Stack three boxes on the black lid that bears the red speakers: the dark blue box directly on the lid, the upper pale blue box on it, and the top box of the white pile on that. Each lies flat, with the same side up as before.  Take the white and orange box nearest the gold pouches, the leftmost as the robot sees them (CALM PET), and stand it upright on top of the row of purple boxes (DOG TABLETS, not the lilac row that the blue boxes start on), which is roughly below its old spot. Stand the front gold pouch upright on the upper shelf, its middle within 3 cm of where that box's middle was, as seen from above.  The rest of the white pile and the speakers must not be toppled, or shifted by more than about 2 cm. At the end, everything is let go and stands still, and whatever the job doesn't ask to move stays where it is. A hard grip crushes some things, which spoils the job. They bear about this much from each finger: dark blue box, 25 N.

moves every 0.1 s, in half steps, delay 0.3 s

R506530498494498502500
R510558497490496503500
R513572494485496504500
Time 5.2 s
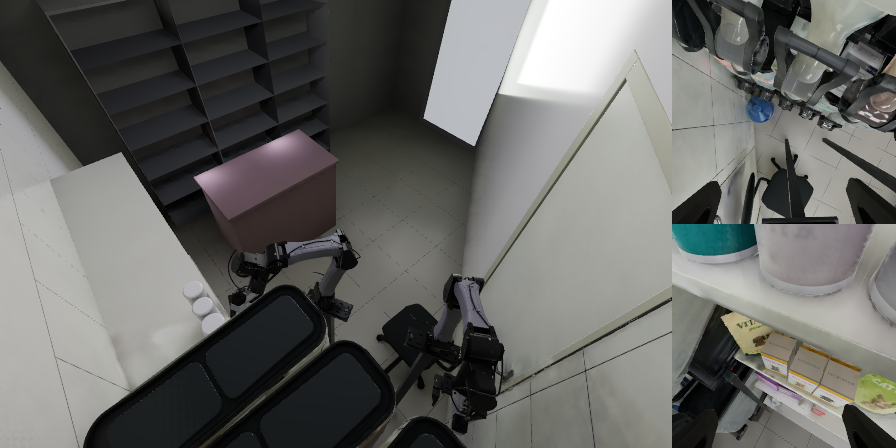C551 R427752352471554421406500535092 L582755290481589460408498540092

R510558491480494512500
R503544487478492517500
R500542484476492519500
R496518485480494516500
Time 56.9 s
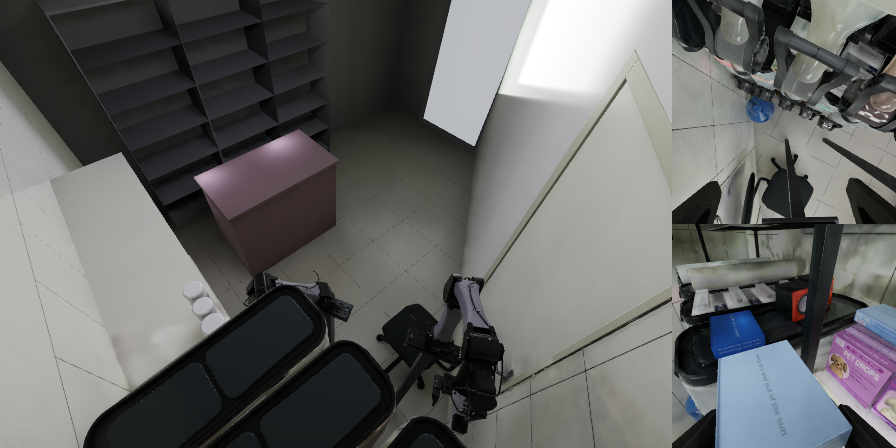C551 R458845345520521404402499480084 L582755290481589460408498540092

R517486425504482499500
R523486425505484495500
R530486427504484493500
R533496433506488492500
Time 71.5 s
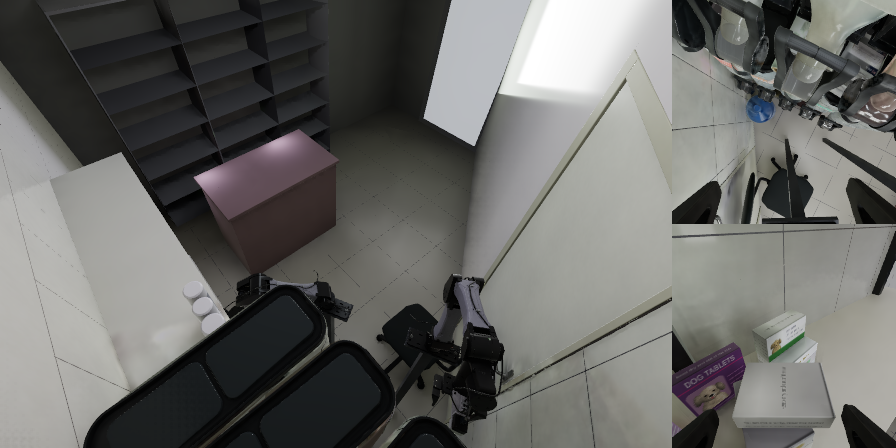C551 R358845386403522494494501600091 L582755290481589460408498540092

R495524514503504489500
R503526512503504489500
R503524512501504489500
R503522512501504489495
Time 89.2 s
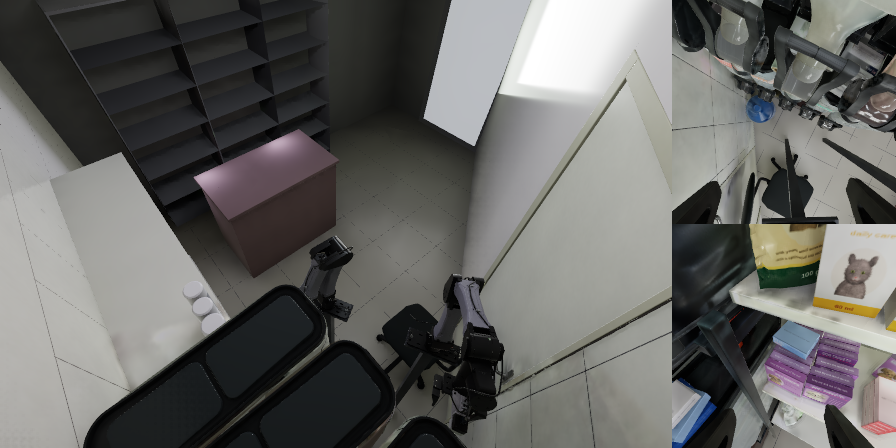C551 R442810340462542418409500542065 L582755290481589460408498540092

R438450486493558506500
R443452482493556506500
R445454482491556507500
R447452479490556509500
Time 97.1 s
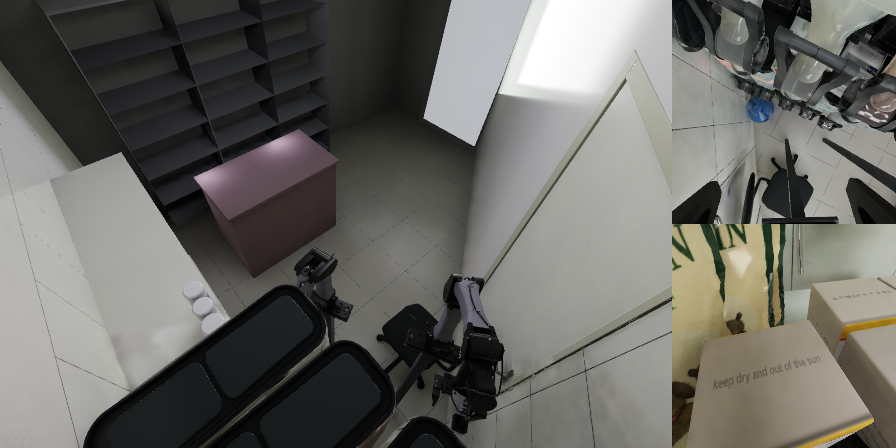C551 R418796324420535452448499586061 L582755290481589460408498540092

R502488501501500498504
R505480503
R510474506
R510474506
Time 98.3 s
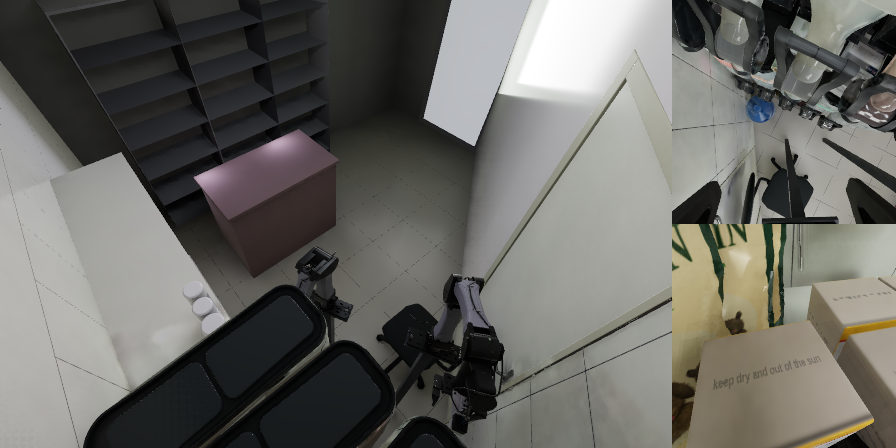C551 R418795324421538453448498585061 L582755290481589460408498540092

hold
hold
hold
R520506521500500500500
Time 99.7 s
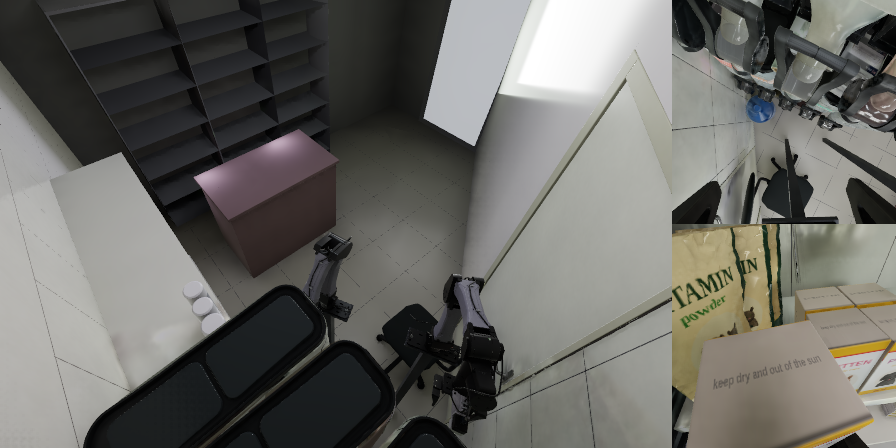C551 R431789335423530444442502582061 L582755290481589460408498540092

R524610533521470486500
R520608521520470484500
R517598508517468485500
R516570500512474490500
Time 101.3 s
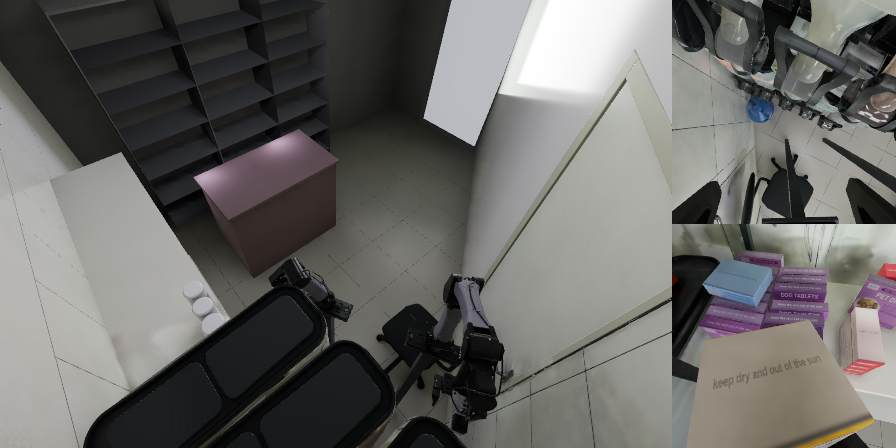C551 R430838349454560435420503560061 L582755290481589460408498540092

R492514479493488506500
R493508481493488506500
R491514482493490504500
R496520487496490501500
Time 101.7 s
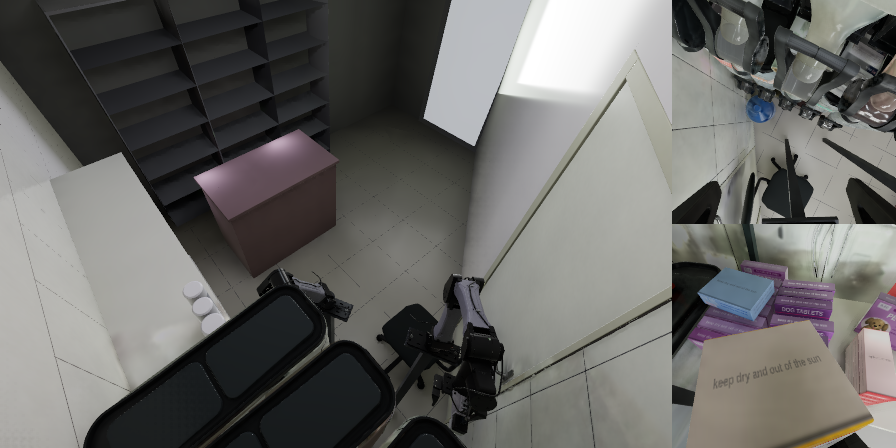C551 R424842344455555429416502555061 L582755290481589460408498540092

R504522491498492499500
R504522493498492499500
R505522495498494499500
R505524495499494496500
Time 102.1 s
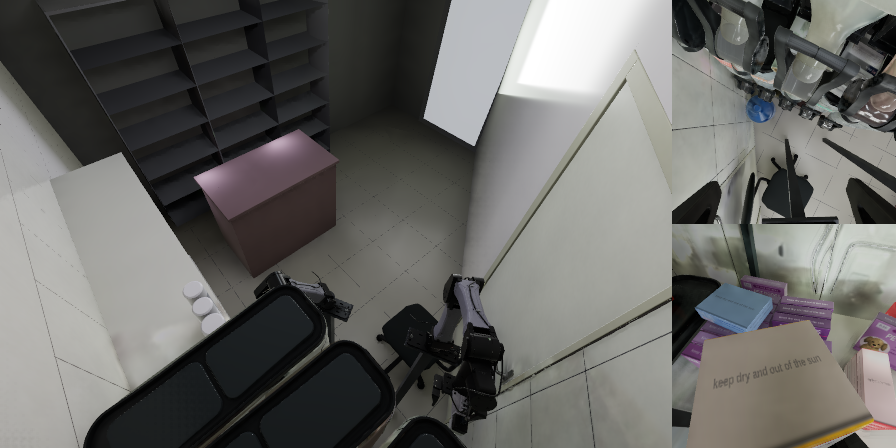C551 R420841340454550426415500553061 L582755290481589460408498540092

R507522494499494496500
R510522497499494496500
R517526502500494494500
R520526505500494494500
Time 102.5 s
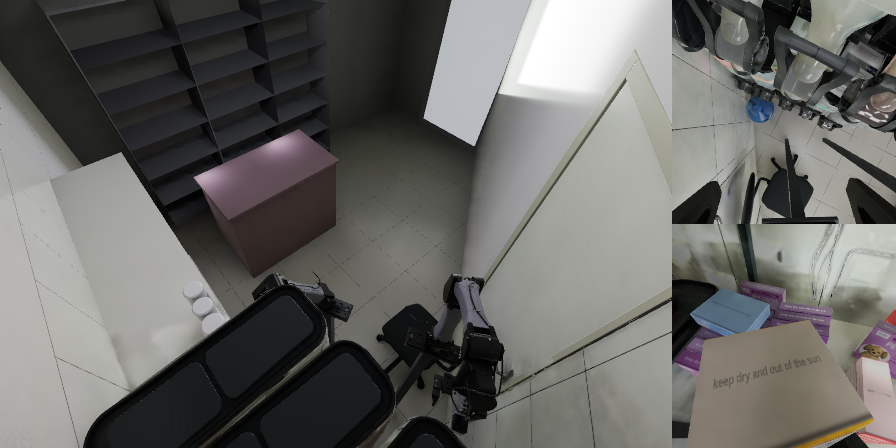C551 R417841338453548425415499552061 L582755290481589460408498540092

R519522503500494494500
R520522505500494494500
R518524505500494494500
R516520504501496496500
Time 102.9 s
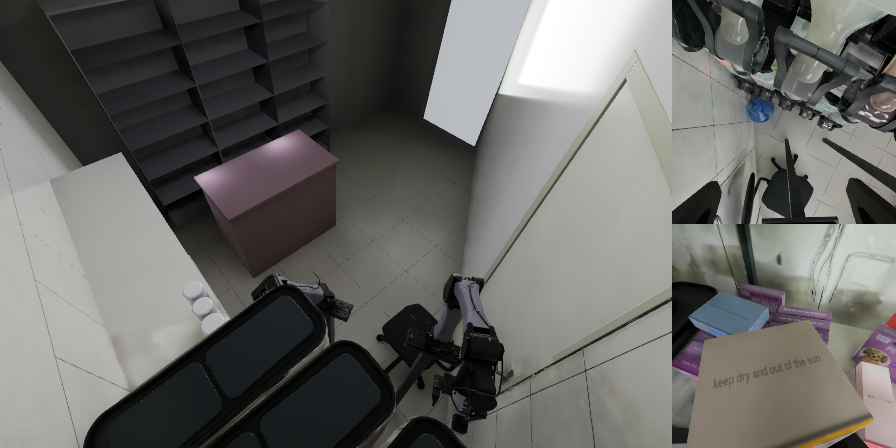C551 R417841338454547425415499552061 L582755290481589460408498540092

R511512503
R506502500
R506500500
R507502502
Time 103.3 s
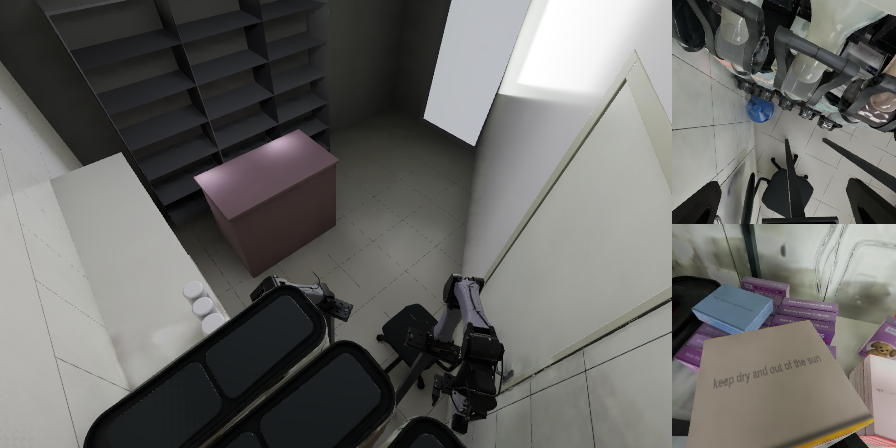C551 R418844338456548424414501551061 L582755290481589460408498540092

R507504502
R507506502
R505504503
R502504501
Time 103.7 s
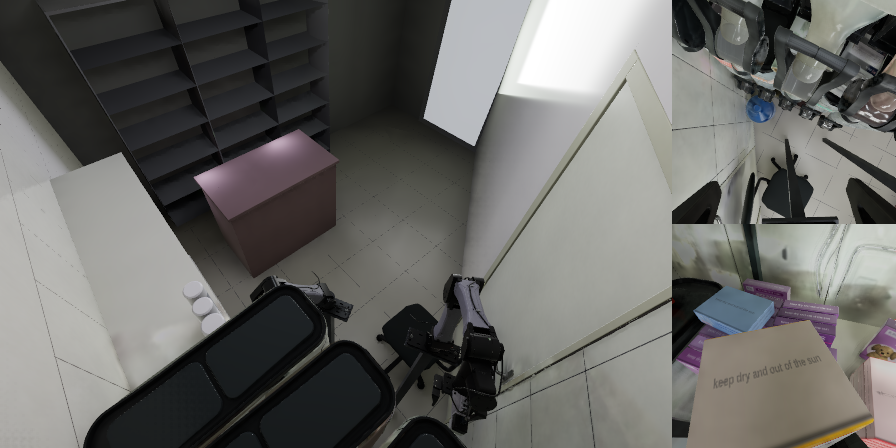C551 R418843338456547424414501550061 L582755290481589460408498540092

hold
hold
hold
R488502485498500501500
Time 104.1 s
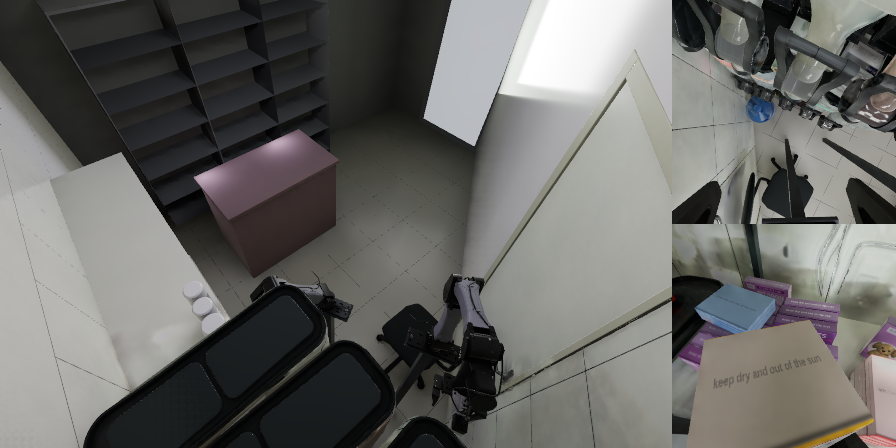C551 R419844338456548424414501550061 L582755290481589460408498540092

R475504470494500502500
R460502459491500505500
R451498451488502508500
R452494453485502506500
R457492456485502506500
R463490464487504504500
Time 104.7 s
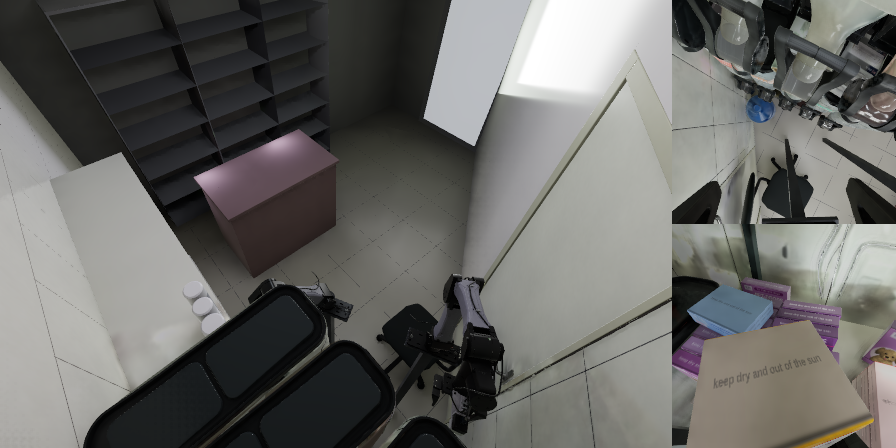C551 R416845335456546423413500549061 L582755290481589460408498540092

R467488470488504503500
R470490475490504503500
R469492477491504505500
R477492484492504502500
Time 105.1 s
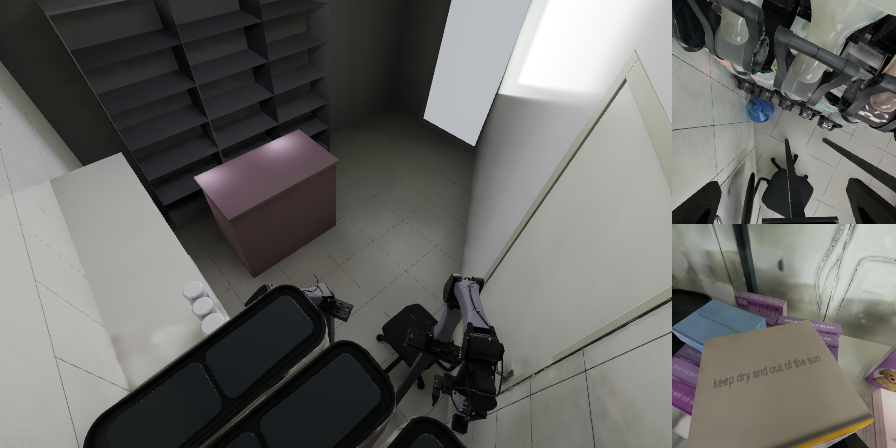C551 R411846330455542421413500549061 L582755290481589460408498540092

R482494486492504502500
R486496487494502502500
R487498489495502504500
R489500491495502504500
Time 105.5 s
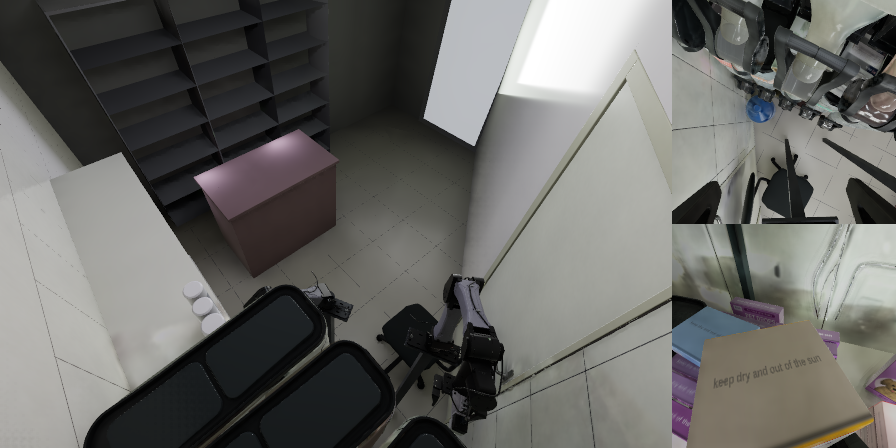C551 R408847328454539420413501550061 L582755290481589460408498540092

R491500490495502504500
R491498490495502504500
R491498490
R492496492
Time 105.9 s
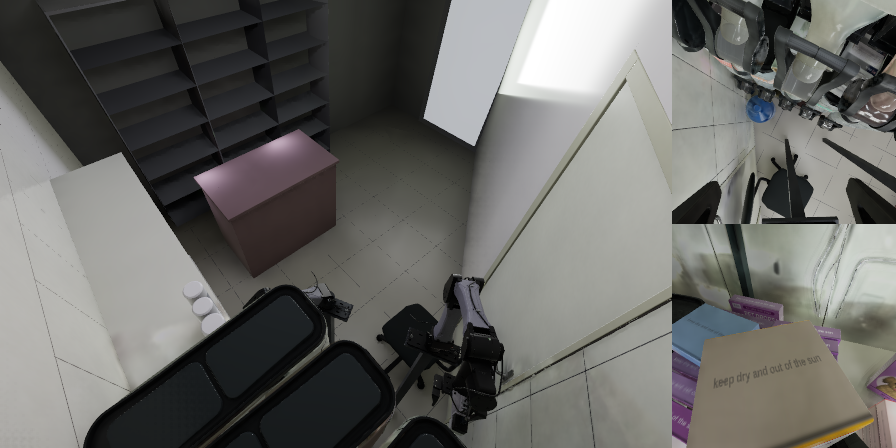C551 R408848328454539420413501550061 L582755290481589460408498540092

R492498492
R492496492
R492496492
R492496492
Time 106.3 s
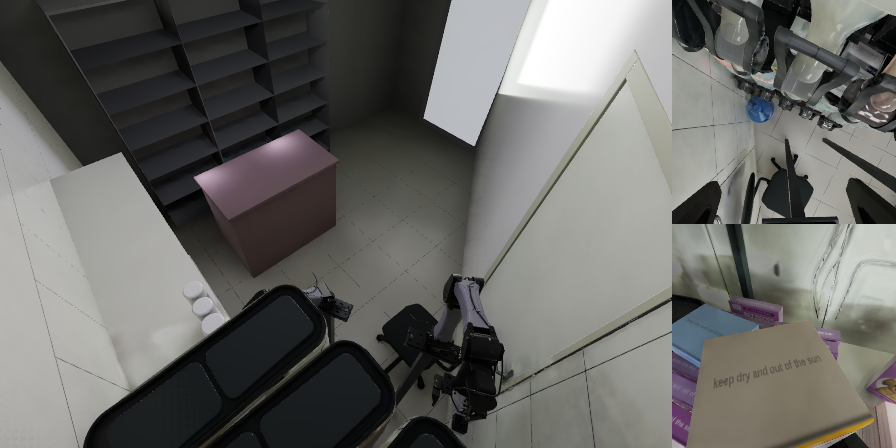C551 R408849328454537420413500550061 L582755290481589460408498540092

R495498495
hold
hold
hold
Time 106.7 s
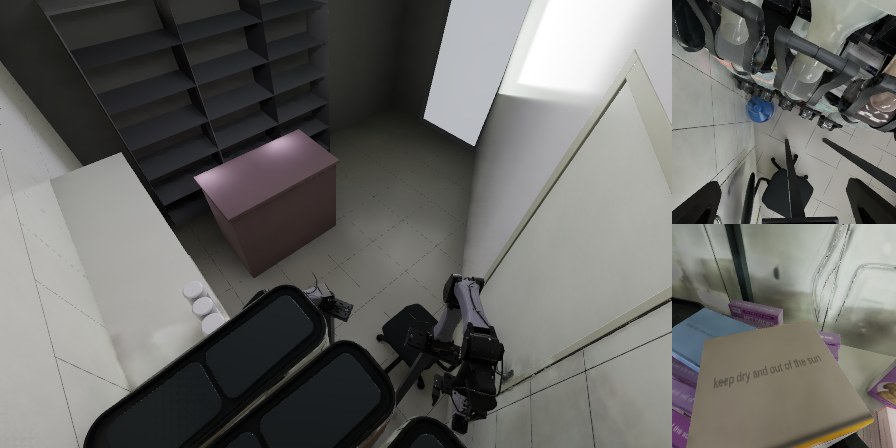C551 R407848327454536419413500550061 L582755290481589460408498540092

hold
R498502501500502500522
R500502500500500500522
R500502500500500500514
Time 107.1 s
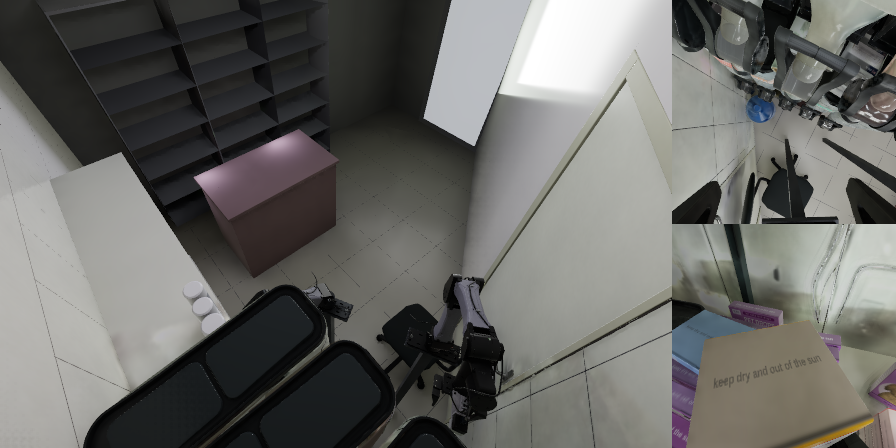C551 R407848327454536419413501550060 L582755290481589460408498540092

hold
R501504502
hold
hold
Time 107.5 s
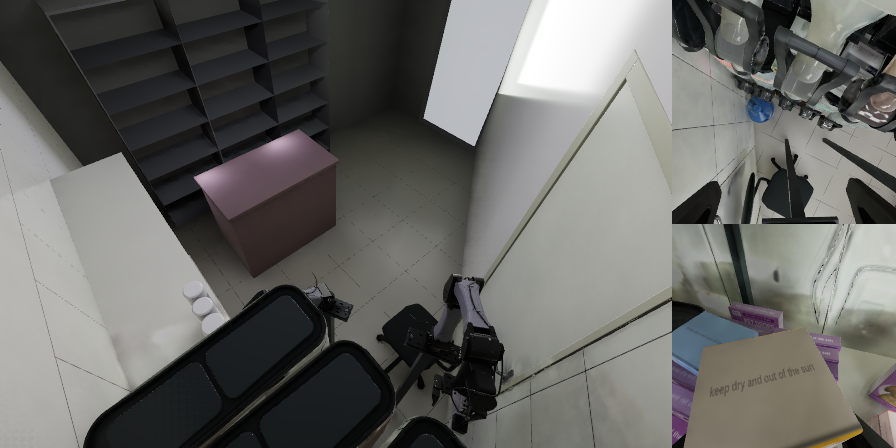C551 R406848326454536419413501550081 L582755290481589460408498540092

hold
hold
hold
R511482526
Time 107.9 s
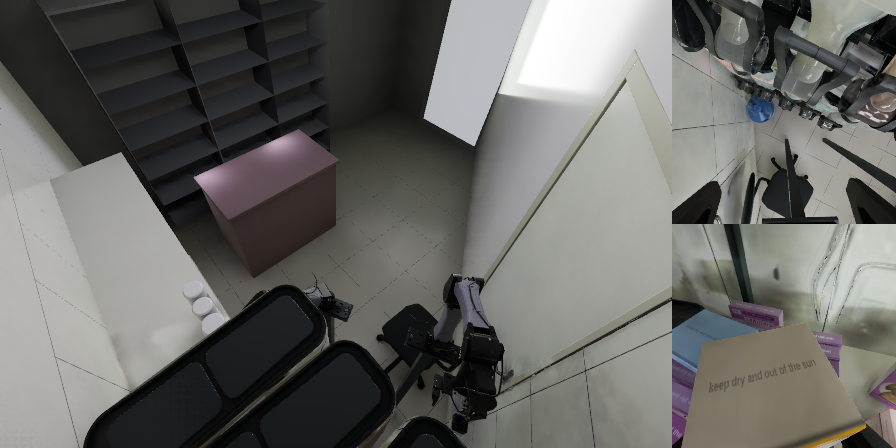C551 R407848327454536419413501550081 L582755290481589460408498540092

R525466551499500504500
R540464570502500501500
R539450572504498505500
R539442558507498504500
R550448553513496501500
R546464539513494496500
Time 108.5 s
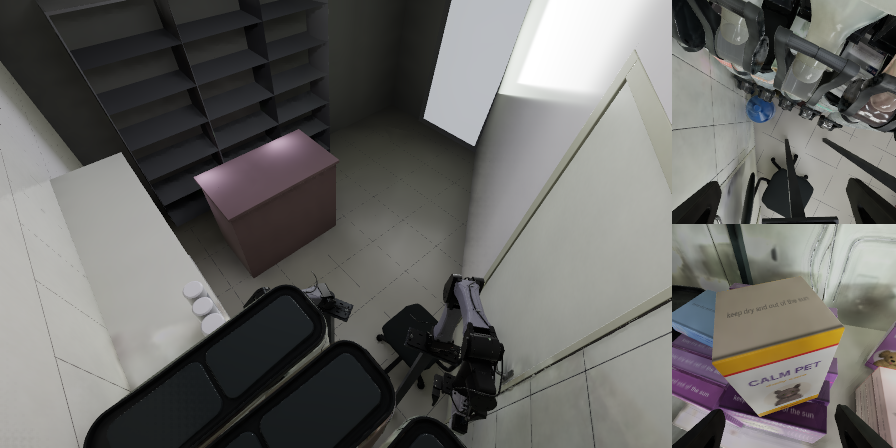C551 R412850335453541422415504553081 L582755290481589460408498540092

R551460536513498494500
R561450535512502492500
R567418525503506497500
R558398515495510504500
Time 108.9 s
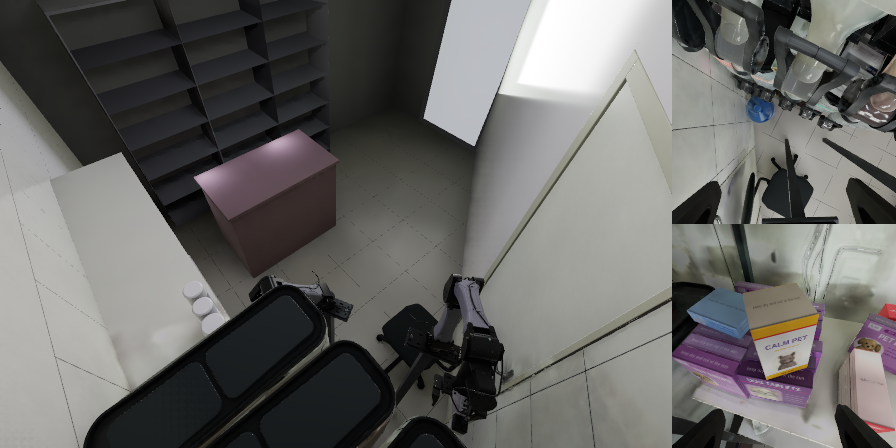C551 R418843343452544424416501554081 L582755290481589460408498540092

R545390498486512508494
R539390491481516507494
R531394485479518508489
R524394481477518508489
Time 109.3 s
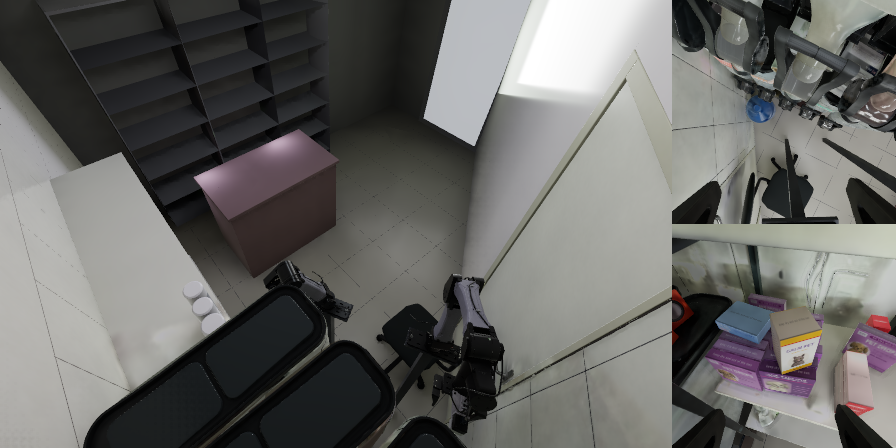C551 R426830346450543425417499555081 L582755290481589460408498540092

R517400470477520506489
R510404462479520506489
R513436455486518502492
R507456457492518500500
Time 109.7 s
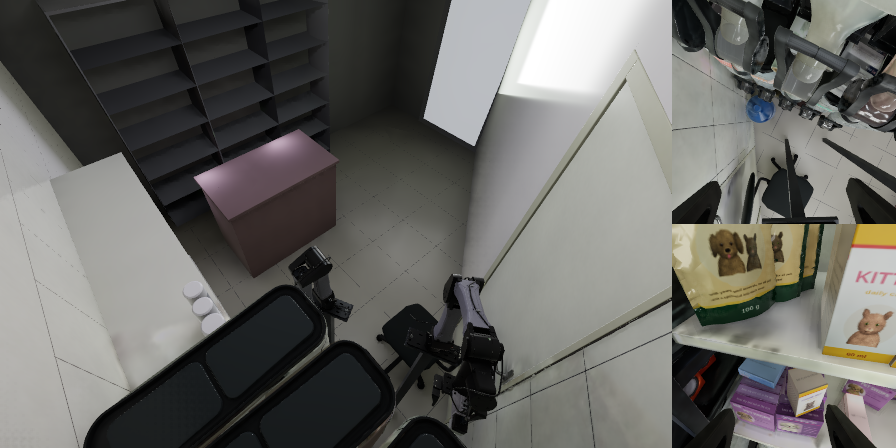C551 R431807340444525421418497557067 L582755290481589460408498540092

R507480465496518499500
R498492486499516498500
R495498489501514498500
R497498488501512498500
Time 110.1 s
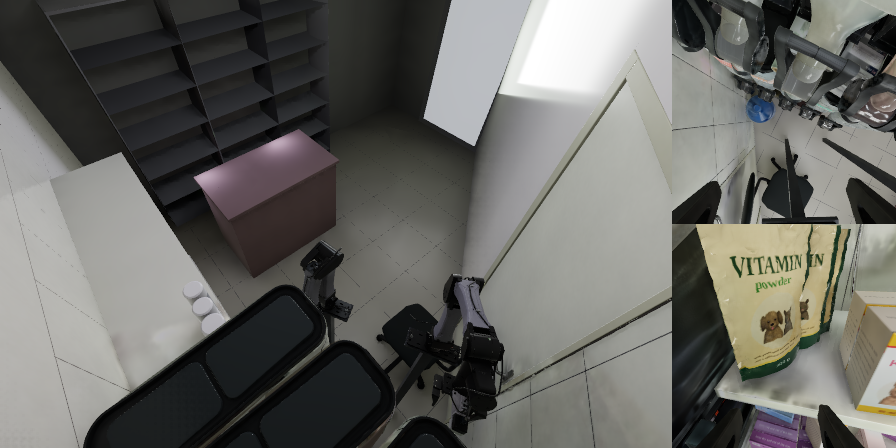C551 R437793330441513421420499560057 L582755290481589460408498540092

R505502480501506498500
R505506482503506497500
R501504487503506497500
R501498487
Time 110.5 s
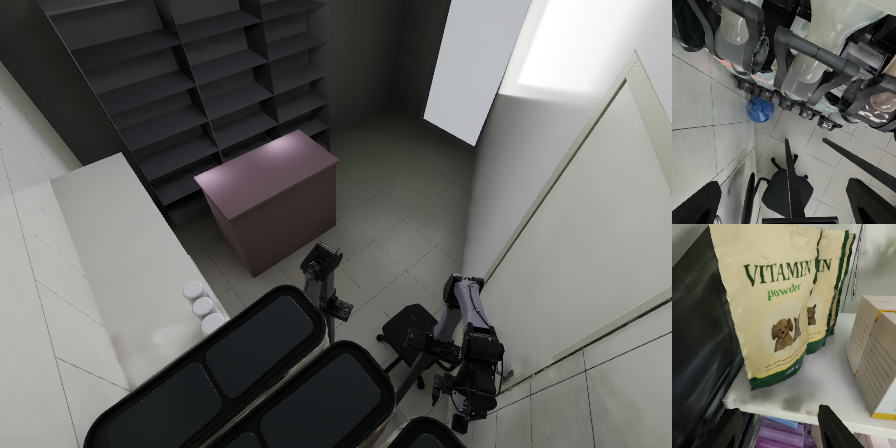C551 R438793326438513423422499563057 L582755290481589460408498540092

R501498487
R503504489
R504502491
R499498496
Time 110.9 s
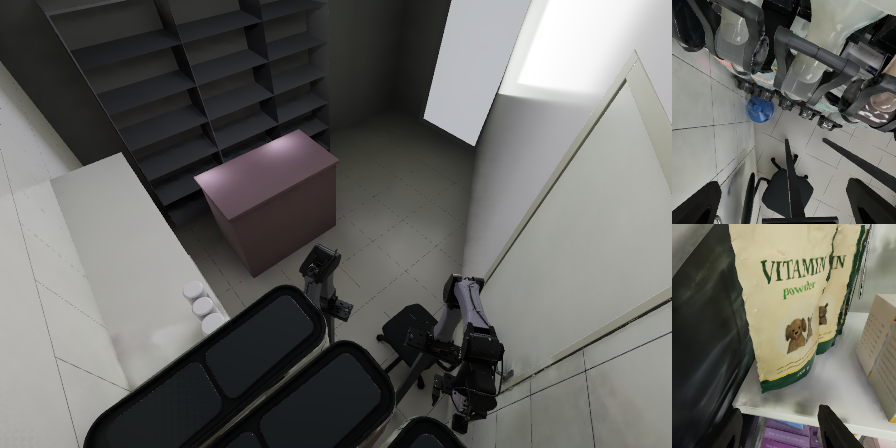C551 R439793323438514423422499563057 L582755290481589460408498540092

R495494497
R494494500
R496496499
R496496501
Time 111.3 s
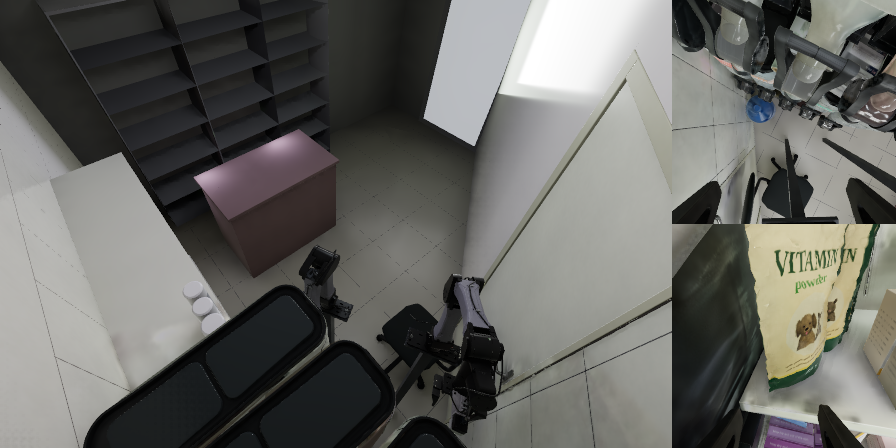C551 R440794322437515423423499563057 L582755290481589460408498540092

R496496501
hold
hold
hold
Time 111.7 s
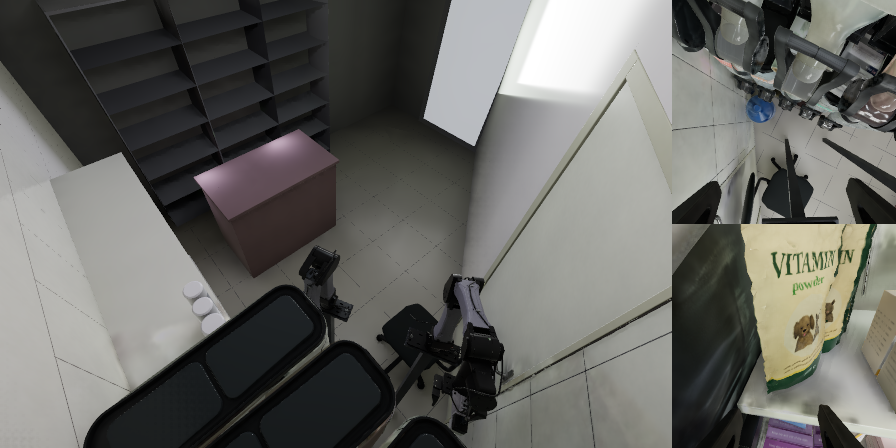C551 R440794322437515424423499564057 L582755290481589460408498540092

hold
R502494499
R502492499
R500492500
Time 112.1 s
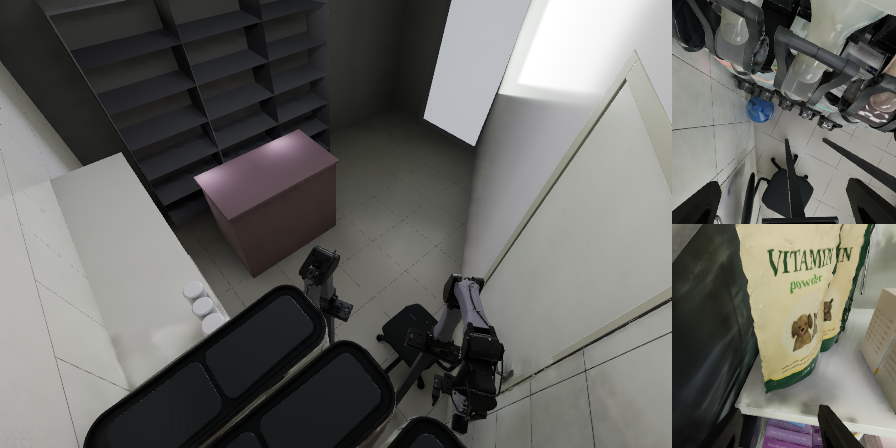C551 R440795322436516425424499565057 L582755290481589460408498540092

R500494500
R500496500
hold
R484494486498498501500
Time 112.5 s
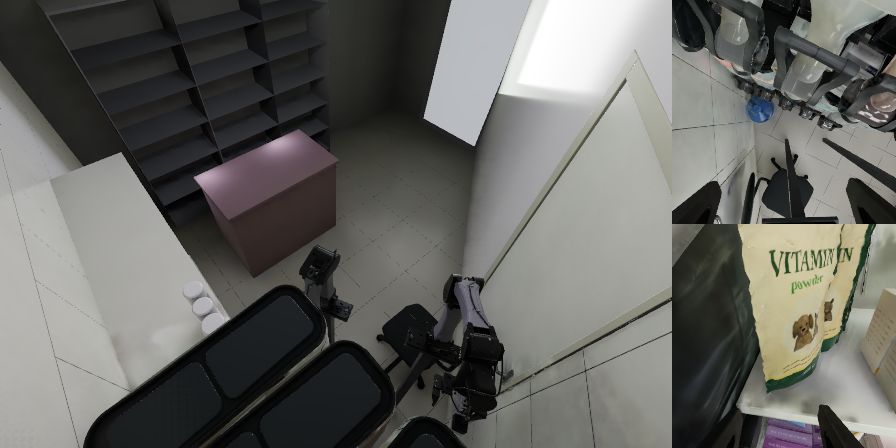C551 R440794322436516425424499565057 L582755290481589460408498540092

R472492474496496501500
R474496474
R477514475
R483518478502494499500
R481516476
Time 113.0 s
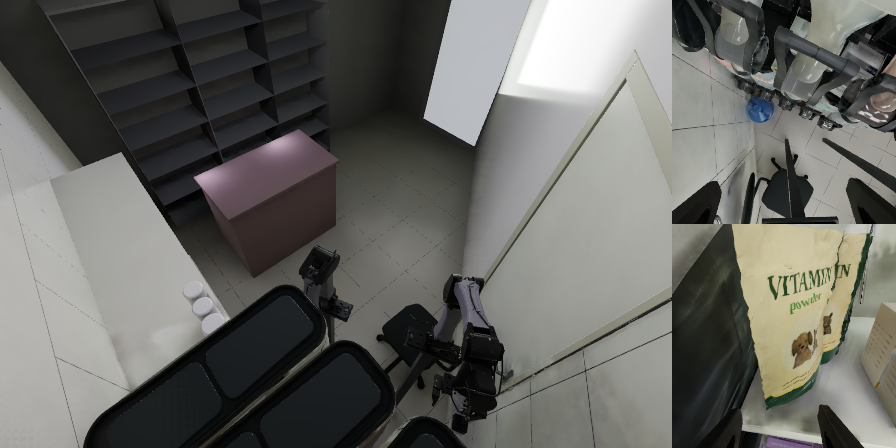C551 R438792320436513425424500565057 L582755290481589460408498540092

R480514479502496499500
R486508487
R488508487
R489514489
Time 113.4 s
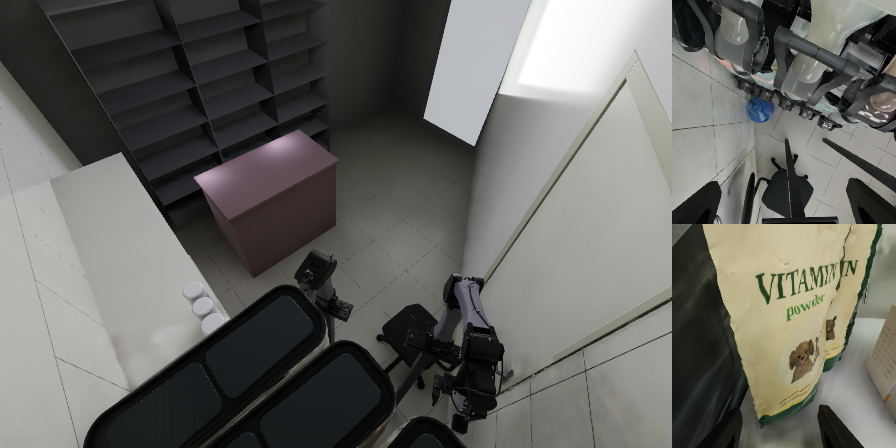C551 R434793316435514425424500565057 L582755290481589460408498540092

R488518487
R488520487506496498500
R489524484506496498500
R492526486508496498500
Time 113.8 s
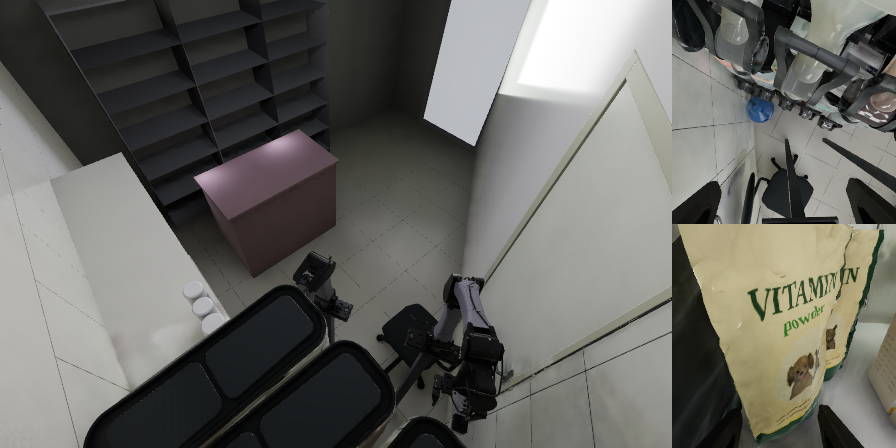C551 R432791315435513425424500565057 L582755290481589460408498540092

R495530491507496496500
R499528496507496496500
R499528498507496496500
R499528498507496496500
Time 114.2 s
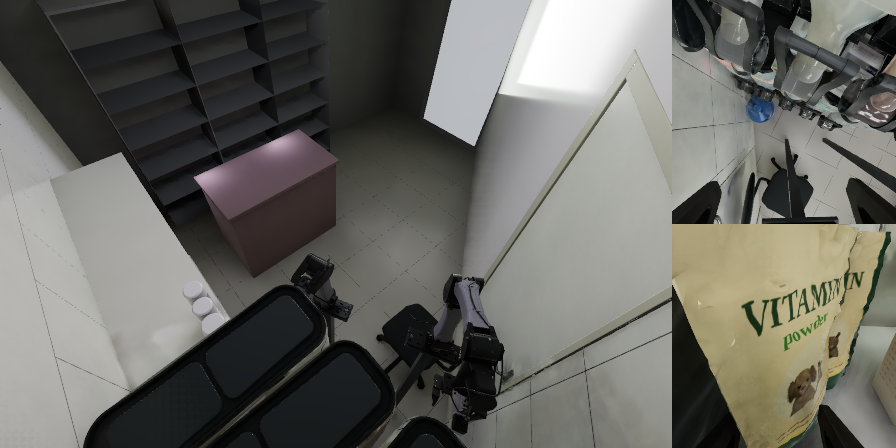C551 R430791313435512425425501566057 L582755290481589460408498540092

R499528496507496496500
R499524498508496498500
R499516498
R500506500
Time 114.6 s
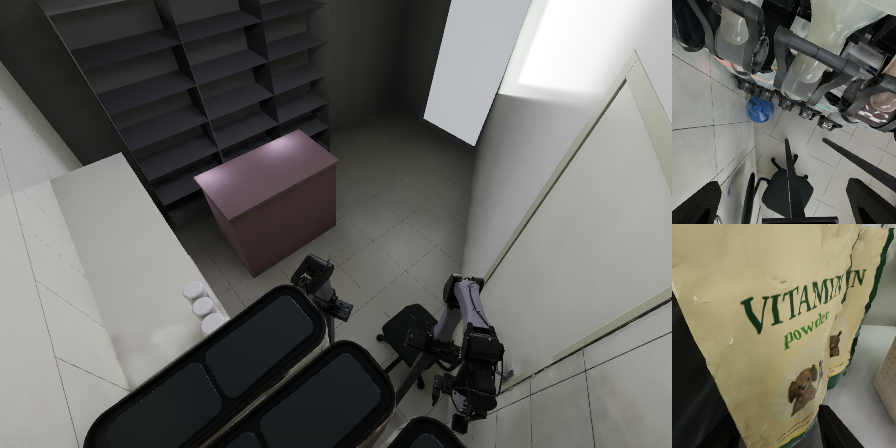C551 R430792312435513425424501565057 L582755290481589460408498540092

hold
hold
hold
R498500501500500500495
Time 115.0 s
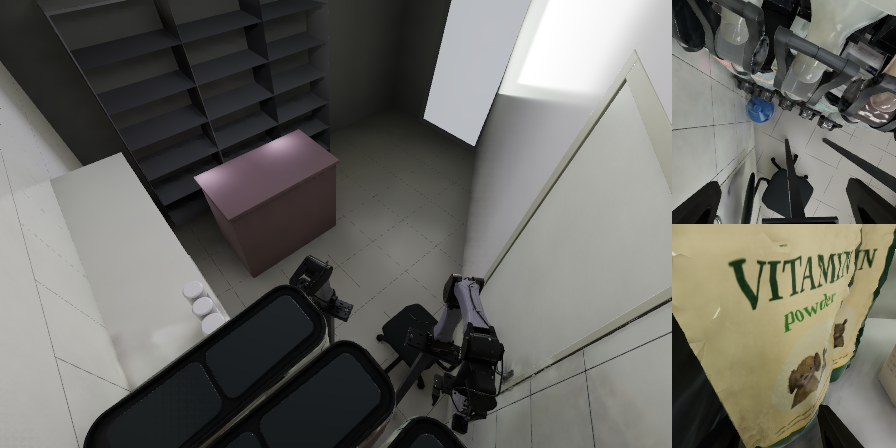C551 R430795312437516424423500564057 L582755290481589460408498540092

R496500501500502500495
R495498504500502500492
R493498506500502500494
R490496517498508501492
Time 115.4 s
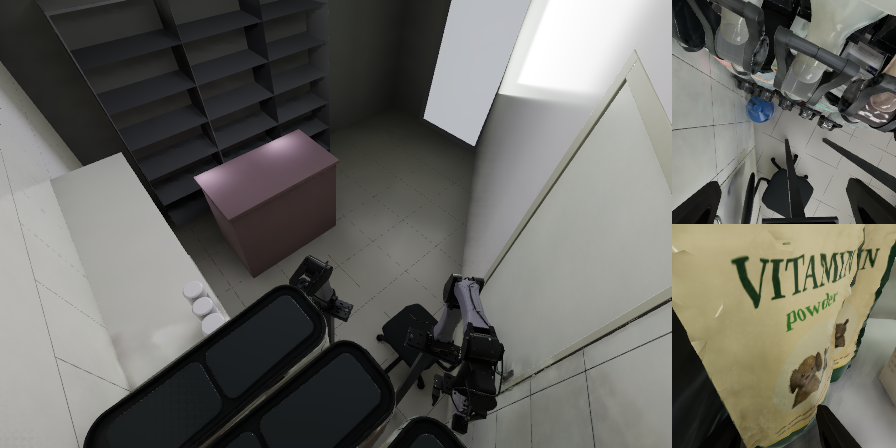C551 R430795312437516424423500564053 L582755290481589460408498540092

R488492530499514502495
R492492538498520501494
R492494546498528501500
R489494551498534501500
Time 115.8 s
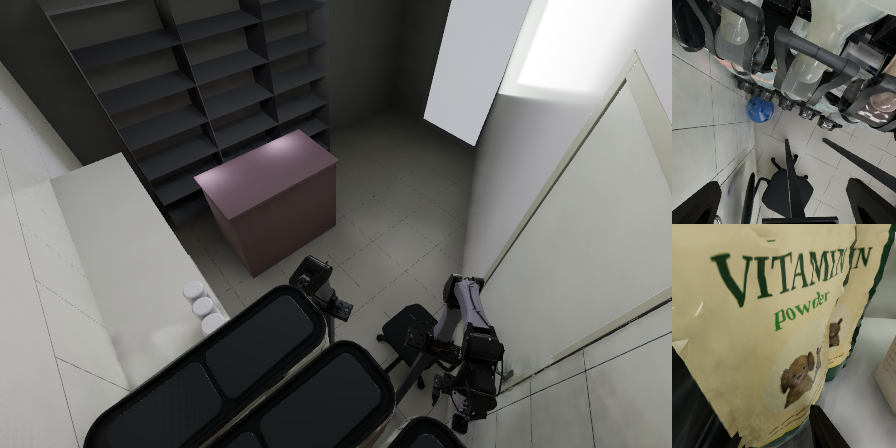C551 R429795313436516425424500565043 L582755290481589460408498540092

R487492549498536501500
R490490540496528501500
R490490532496522499504
R488492524496518499500
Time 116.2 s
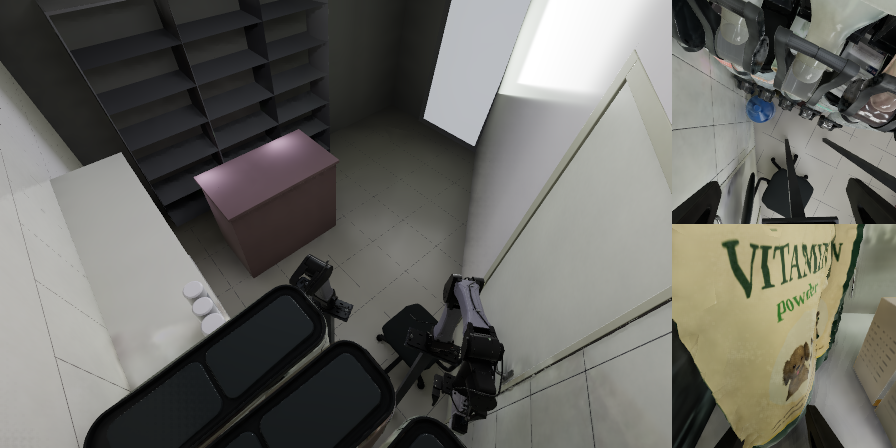C551 R427796317429517431430498572039 L582755290481589460408498540092

R491492519496514499500
R489494511496510499507
R488494503495506497507
R490494501493506498500
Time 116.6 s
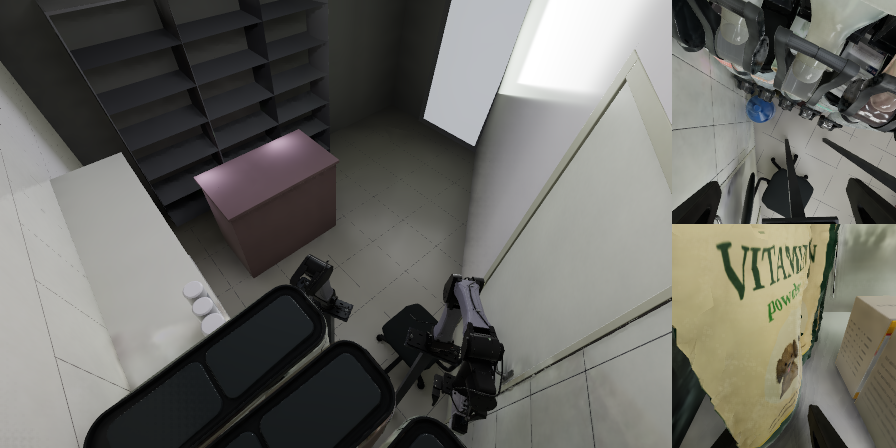C551 R426795319424517437435497576042 L582755290481589460408498540092

R492494500495506497500
R495498504495504497500
R495498505495504497500
R497498505495504497500
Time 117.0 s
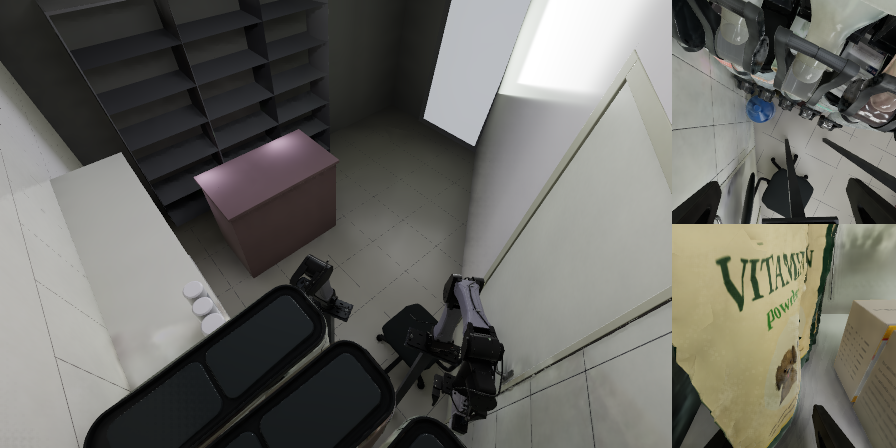C551 R425795319424516437436497577049 L582755290481589460408498540092

R497498505495504497500
R499498504
R499498504
R499498502
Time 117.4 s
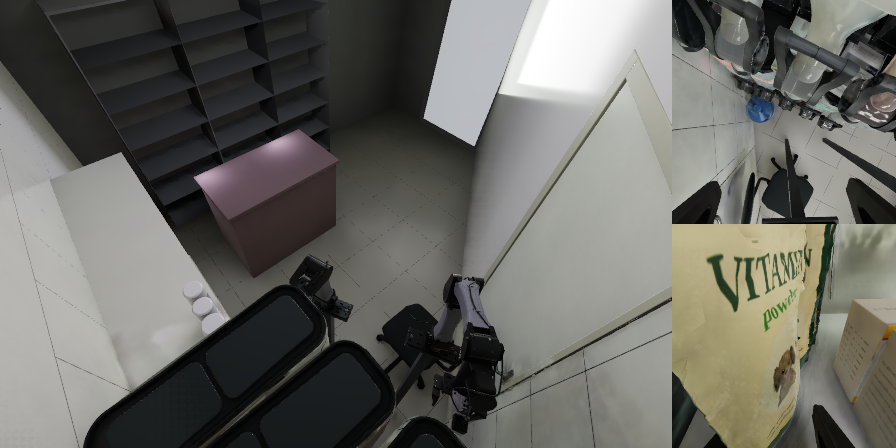C551 R424795319423516438437498577049 L582755290481589460408498540092

hold
hold
hold
hold
